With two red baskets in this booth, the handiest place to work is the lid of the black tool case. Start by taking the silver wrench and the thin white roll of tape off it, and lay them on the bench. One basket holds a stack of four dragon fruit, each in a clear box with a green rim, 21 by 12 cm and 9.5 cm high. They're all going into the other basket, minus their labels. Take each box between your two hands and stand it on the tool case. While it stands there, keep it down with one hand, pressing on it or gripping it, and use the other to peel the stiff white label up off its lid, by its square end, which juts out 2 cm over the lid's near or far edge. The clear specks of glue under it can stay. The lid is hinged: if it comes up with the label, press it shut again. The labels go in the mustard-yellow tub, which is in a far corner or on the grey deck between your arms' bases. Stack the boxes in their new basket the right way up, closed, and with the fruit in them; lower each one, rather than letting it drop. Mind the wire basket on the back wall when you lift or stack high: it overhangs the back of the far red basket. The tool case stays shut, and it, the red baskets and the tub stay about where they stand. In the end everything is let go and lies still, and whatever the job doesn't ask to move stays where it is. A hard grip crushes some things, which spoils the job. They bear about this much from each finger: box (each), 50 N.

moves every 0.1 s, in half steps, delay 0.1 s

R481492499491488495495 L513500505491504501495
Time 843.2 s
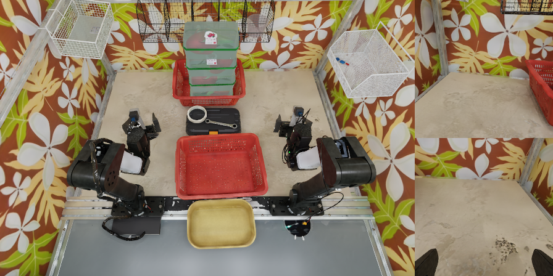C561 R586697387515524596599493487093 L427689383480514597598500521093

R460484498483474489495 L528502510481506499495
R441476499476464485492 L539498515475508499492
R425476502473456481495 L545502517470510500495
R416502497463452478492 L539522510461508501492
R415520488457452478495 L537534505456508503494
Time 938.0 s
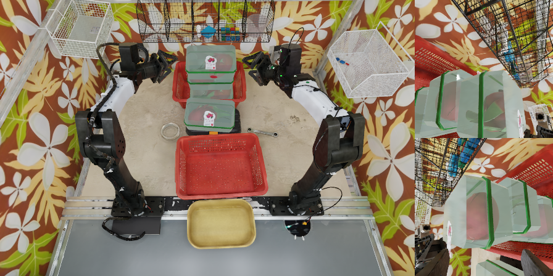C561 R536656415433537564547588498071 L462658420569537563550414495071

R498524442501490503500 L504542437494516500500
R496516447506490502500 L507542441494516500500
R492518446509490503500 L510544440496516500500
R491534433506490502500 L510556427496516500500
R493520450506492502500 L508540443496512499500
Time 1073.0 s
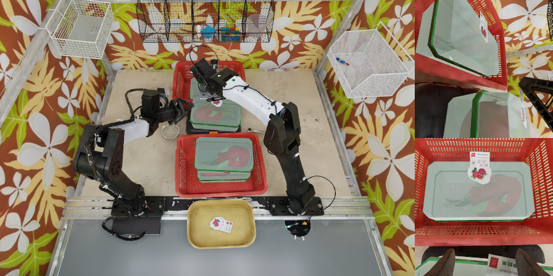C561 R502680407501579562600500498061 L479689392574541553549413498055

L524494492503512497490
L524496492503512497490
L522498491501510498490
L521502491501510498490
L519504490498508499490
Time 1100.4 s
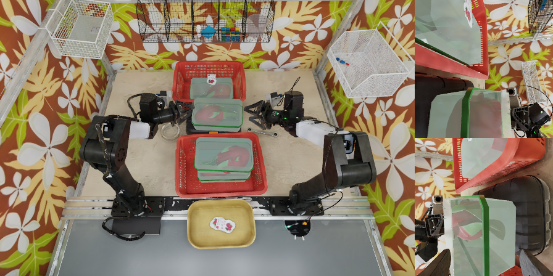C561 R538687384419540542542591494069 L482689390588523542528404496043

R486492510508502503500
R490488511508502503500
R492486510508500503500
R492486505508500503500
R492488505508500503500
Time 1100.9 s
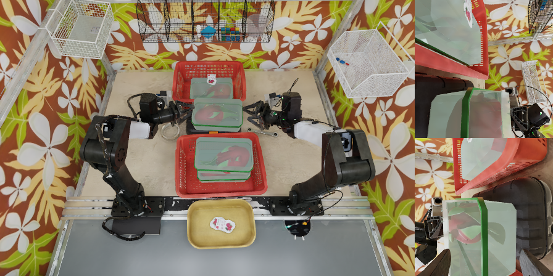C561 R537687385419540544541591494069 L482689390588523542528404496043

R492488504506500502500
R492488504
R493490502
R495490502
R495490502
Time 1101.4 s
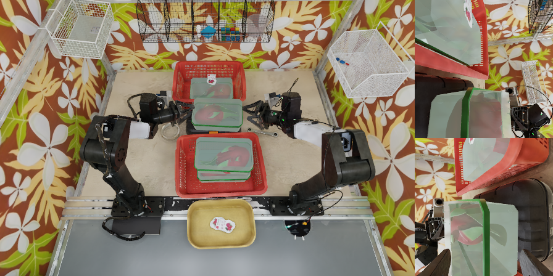C561 R537687385419539545541591494069 L482689390588523542528404496043

R496492500
R496492500
R496492500
R500494500
R509498503
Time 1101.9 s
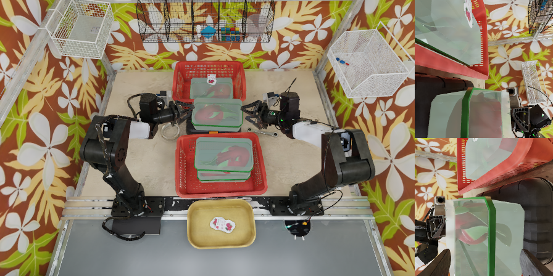C561 R535686385419538544541591497069 L482689390588523542528404496043

R509498503
R508498503
R506498502
R504498501
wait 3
R490494498500500496500
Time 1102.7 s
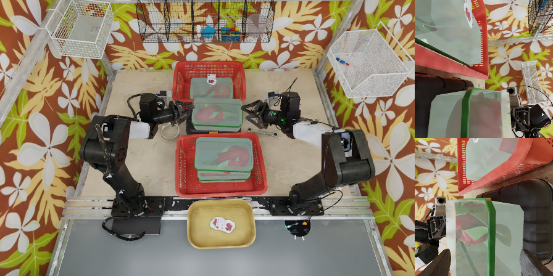C561 R536686385419538544540591497069 L482689390588523542528404496043

R480492497497500490500
R484492498499502491500
R480498497501502492500 L499502502
R484506498500504494500 L499502502
R483508500500504496500 L501502503
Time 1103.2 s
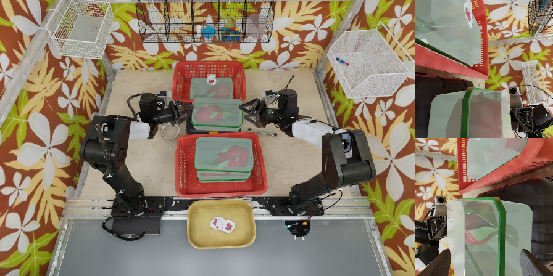C561 R533684385419540543543590496069 L482689390588523542528404496043

R482508502 L503502503
R483508505 L506502502
R487508506 L506502502
R491506507503504499495 L506502502
R495508509503504499495 L506502502
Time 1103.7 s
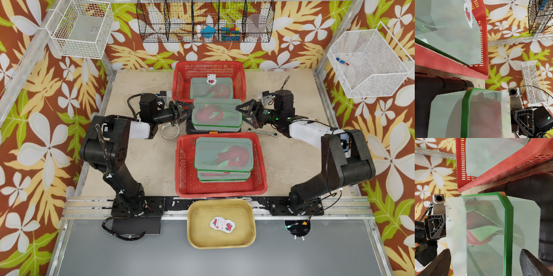C561 R530685384420541543544590495067 L482689390588523542528404496043

R495508507503504499491 L506502502
R493506506503502499491 L506502502
R492506505503502499491 L506502502
R490502503504500500491 L506502502
R491502501502498501491 L506502502
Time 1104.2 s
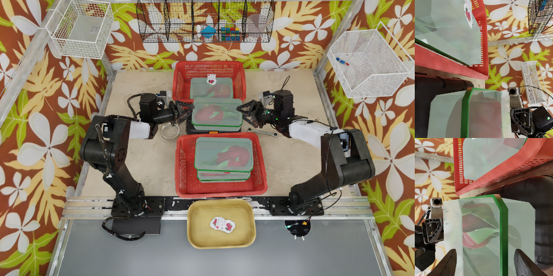C561 R531686386422542546545589494055 L482689391587523543528404496043

R491502497499496502491 L506502500
R488502491499494502491 L507502498
R489502490497494501491 L507502498
R490502488497494503491 L508504496
R488502485497492503491 L508504496
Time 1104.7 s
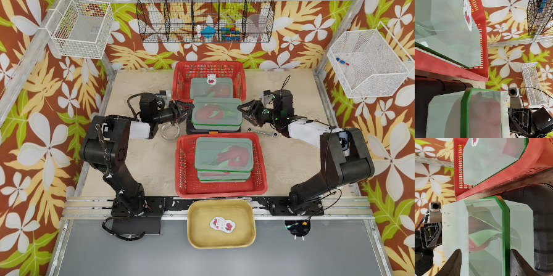C561 R531686387423542548545589495048 L482689391587523544528404495043

R488502485497492503495 L508504496
R490502488497494503495 L508502496
R494498487497494503495 L506502496
R499494487497494503506 L505502498
R497494486497494501500 L506502496
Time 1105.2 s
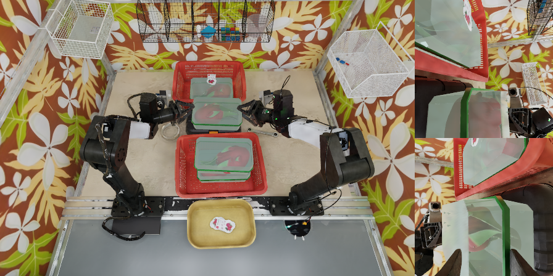C561 R531686387423542548545589495048 L482689391587523544528404495043

R497496486497494503500 L506500496
R497496486497494503500 L506502496
R497496486497494503500 L506502496
R497496486497494503500 L505502498
R497496486497494503500 L505502498
R497496486497494503500 L506502496
R497496486497494501500 L505502498
R497496486497494501500 L505502498
R497496486497494503500 L506500496
R497494486497494503500 L506500496
R497496486497494503500 L506502496
R497496486497494501500 L506502496
R497466486499492508500 L508462496
R499436487500492513500 L512424496499498502500
R499398487500492511500 L512386496
R500362487503494510500 L511352498
R500368494512494509500 L513358505515504493500
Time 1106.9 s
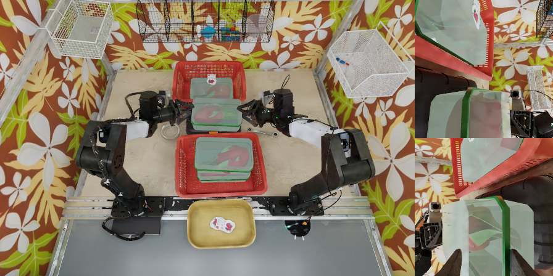C561 R531682386422545544544589487048 L481685389584532543532406507043

R501354496518494509500 L513342505522504491500
R502352494517494506500 L513338500522504493500
R502372494517494506500 L513356500522506493500
R504354484521494508500 L514336490527506491500
R507350469521494508500 L515332476527506491500
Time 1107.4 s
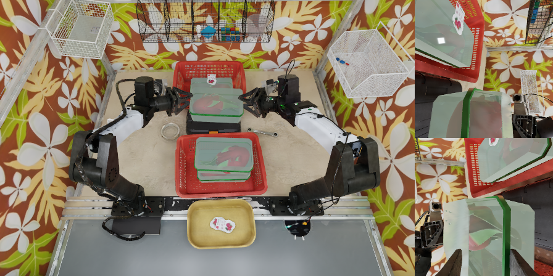C561 R530666386421543544543590488046 L480671391582535545534407510041

R509376471518494504506 L518346475528508489506
R514418480512498502506 L520346482537510486500
R526452465501506496500 L515346465537506486506
R534464449495510492506 L510348444533504487500
R534464455496512492500 L511354453535504487506
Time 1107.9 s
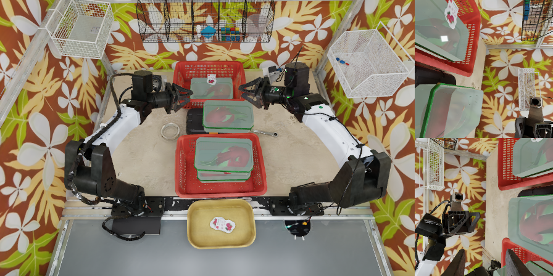C561 R528649379416536540538592498039 L482663385582538543536408514036

R537462446500512494506 L509360441537502486500
R537476439500514494506 L509380435535500487506
R537494447496514492500 L510394440530500488500
R538508437495516492506 L507404428530500488506
R541520436491518490500 L506412426528498487500
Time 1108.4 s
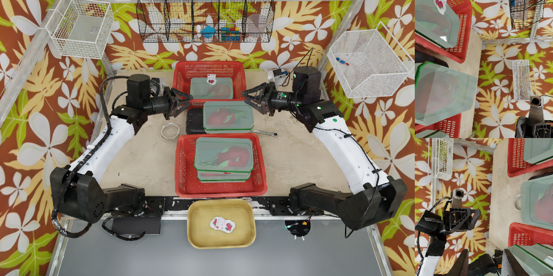C561 R529640366414532540537593504033 L483654373582536545536407509031

R538528448489520490506 L507420436526498486506
R539524446491520490506 L506416432529498485500
R540524444492520488500 L506414432530498483506
R539530440492520488506 L507420424528498483500
R539526442491520490500 L506414426528498481506
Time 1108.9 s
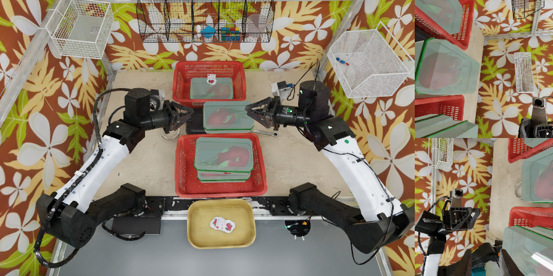C561 R530640350414533539537593504027 L485655357581538545538408509026

R539528453491520490506 L506414438527496480500
R537532463491522490506 L505418446525496479506
R536534471490522488500 L504422455523496479500
R536532473492522488506 L503422458523496479506
R534540478491522490500 L503430458524498477500
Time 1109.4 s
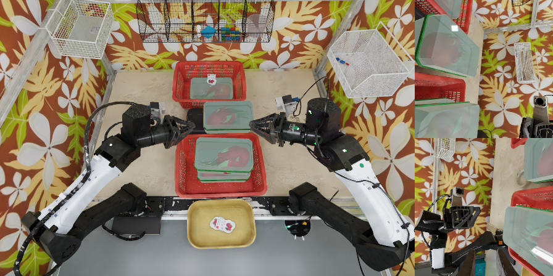C561 R531639337413532537536593505021 L486655345580539545540409508021

R533550480493520491506 L505438459522502474506
R531564492493520491506 L505454470520502473506
R530566505493520491500 L504458482521504472500
R529556515495520492506 L507446492522504470506
R527542520498520493514 L509432499527504467514
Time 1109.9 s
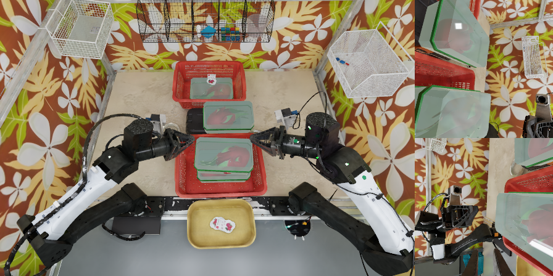C561 R532648331413536535538592500015 L486664338580542543542410509015

R526532522504520495515 L510420502528504465515
R525528524506520496509 L510418502530504466509
R525520524506520496500 L510410502530504466500
R525516524506520496500 L512406502530504466500
R525516524504520495500 L512406502530504464500
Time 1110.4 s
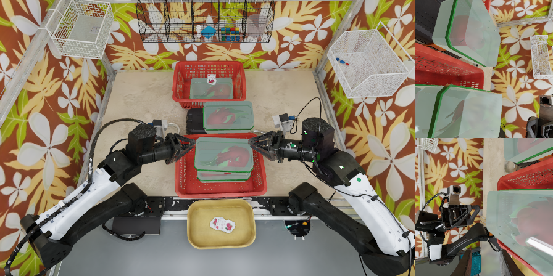C561 R532653331413536535538592500029 L486669338579543543543410510029

R525520524504520495500 L512412502530504466500
R527522525504520495500 L510416502530504466500
R527520525504520495500 L512412502530504466500
R525514524504520495500 L512404502530504466500
R524510522504518495500 L511398504530504466500
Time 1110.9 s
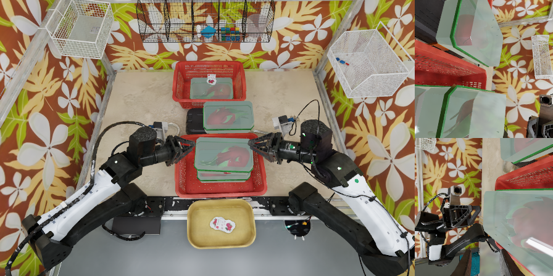C561 R532655331414536535539592499029 L485672338580543543543410510029

R524508522506518496500 L511394504530504466500
R525508524504520495500 L511394504530504466500
R526508522504520495500 L511398504527504467500
R526508522504520495500 L512398502527504467500
R523508519504516495500 L512406502526504471500
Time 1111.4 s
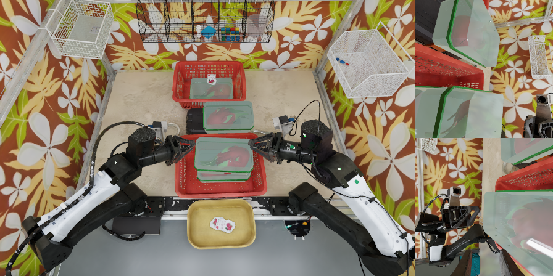C561 R533655332414535538538592500029 L486670338581539544540409508029

R514510514500512496500 L512416502522504474500
R508510507500506496500 L511430506520502480500
R504508501 L508446507516502485500
R503506499 L506466507510500491500
R501504496 L503482503506500496500
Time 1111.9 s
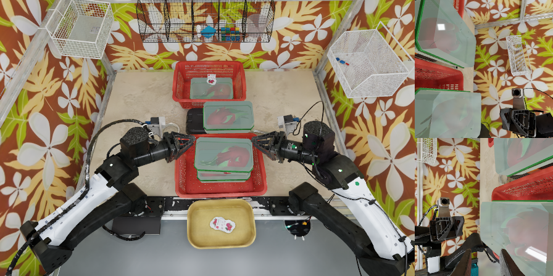C561 R535656334417536543540592498029 L487660338585526546529404499029

L501492503
hold
L502504501
L500506500
L500504500
